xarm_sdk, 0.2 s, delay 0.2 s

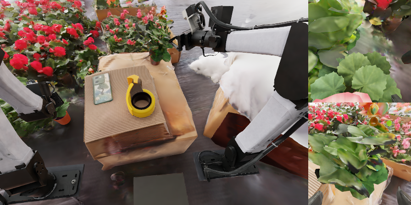R 496 -189 458, 74 56 -37, 60 -80 0, 91. L 378 448 198, 62 49 -61, 61 -79 -2, 67. Camera -77 -1 790, 57 -11 -82, -11 -99 5
right.set_servo_cartesian([496.2, -189.0, 457.5, -179.6, -68.2, 36.6])
right.set_gripper_position(843)
left.set_servo_cartesian([378.0, 447.5, 198.3, -178.3, -52.2, 36.0])
left.set_gripper_position(616)

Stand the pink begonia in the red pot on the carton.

right.set_gripper_position(848)
left.set_servo_cartesian([393.8, 439.8, 292.0, -179.8, -54.4, 28.7])
left.set_gripper_position(595)
